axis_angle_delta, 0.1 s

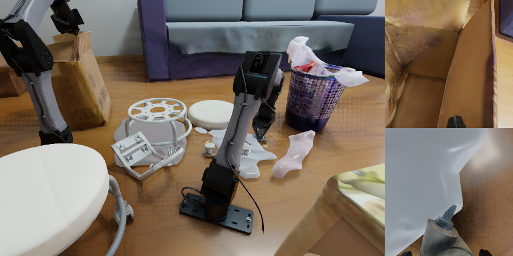R 430 -377 33, 3 -1 -100, 96 -26 3, 57. L 364 459 418, 66 46 -60, 70 -67 26, 0. Camera -361 -340 488, 81 29 -50, 34 -94 0

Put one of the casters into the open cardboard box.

right position: 0.6 0.0 -0.3; rotation: -0.07 -1.00 0.00 1.1; gripper: 2.5
left position: 1.3 -1.8 -1.5; rotation: -0.62 0.63 0.46 5.5
